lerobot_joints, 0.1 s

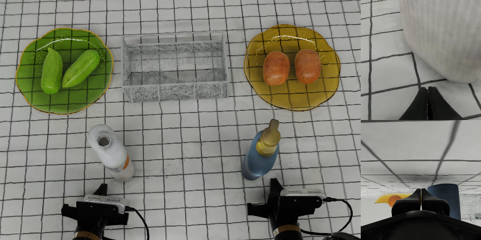R joints 56 106 -3 55 -62 7, 245 -220 27, 85 -4 -52, 4 100 -1, 0. L joints -52 102 -5 -41 -62 -4, 252 177 25, 84 -15 -53, -18 -98 -1, 0. Camera 84 7 943, 34 -2 -94, -5 -100 0
{"right_j1.pos": 56.2, "right_j2.pos": 105.8, "right_j3.pos": -3.1, "right_j4.pos": 54.7, "right_j5.pos": -62.0, "right_j6.pos": 7.3, "right_grip.pos": 0, "left_j1.pos": -51.7, "left_j2.pos": 102.3, "left_j3.pos": -5.0, "left_j4.pos": -41.4, "left_j5.pos": -61.6, "left_j6.pos": -4.0, "left_grip.pos": 0}

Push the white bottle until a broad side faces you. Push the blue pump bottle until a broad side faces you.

{"right_j1.pos": 56.4, "right_j2.pos": 105.7, "right_j3.pos": -5.0, "right_j4.pos": 56.0, "right_j5.pos": -60.8, "right_j6.pos": 5.7, "right_grip.pos": 0, "left_j1.pos": -52.1, "left_j2.pos": 102.5, "left_j3.pos": -7.1, "left_j4.pos": -42.9, "left_j5.pos": -60.3, "left_j6.pos": -2.6, "left_grip.pos": 0}
